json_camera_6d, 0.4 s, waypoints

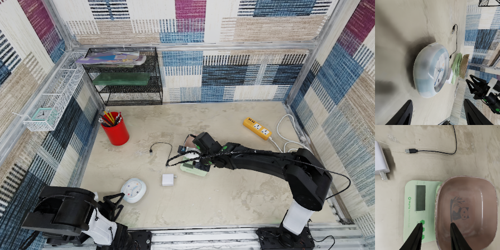R 39 147 879, -36 17 92, 27 -92 28, 36. L -271 311 800, 51 -31 80, 22 -85 -47, 66. Camera 875, -1 -64 -77
{"right": {"position": [0.039, 0.147, 0.879], "rotation": [-0.892, -0.347, -0.289, 0.267, -0.922, 0.282], "gripper": 0.036}, "left": {"position": [-0.271, 0.311, 0.800], "rotation": [-0.832, -0.418, 0.365, 0.222, -0.854, -0.471], "gripper": 0.066}}

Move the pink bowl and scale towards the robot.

{"right": {"position": [0.026, 0.158, 0.925], "rotation": [-0.891, -0.361, -0.276, 0.284, -0.916, 0.282], "gripper": 0.036}, "left": {"position": [-0.271, 0.311, 0.800], "rotation": [-0.832, -0.418, 0.365, 0.222, -0.854, -0.471], "gripper": 0.065}}
